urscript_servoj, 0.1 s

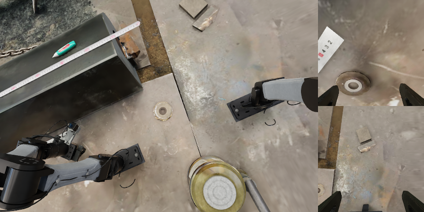R joints -13 76 98 -84 -5 -10, 271 -349 415, 48 -2 -88, -3 -100 1, 92. L joints 53 102 39 -28 1 97, 146 488 49, 1 -2 -100, -70 -72 1, 91. Camera -3 -10 855, 19 8 -98, -40 -90 -15
servoj([-0.2308, 1.3259, 1.7161, -1.4648, -0.0906, -0.1818]) # right
rq_move(0) # right
servoj([0.9241, 1.7765, 0.6842, -0.4876, 0.0170, 1.6945]) # left
rq_move(2) # left

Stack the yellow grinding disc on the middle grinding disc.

servoj([0.9793, 1.8379, 0.7851, -0.5118, -0.0030, 1.7326]) # left
rq_move(0) # left
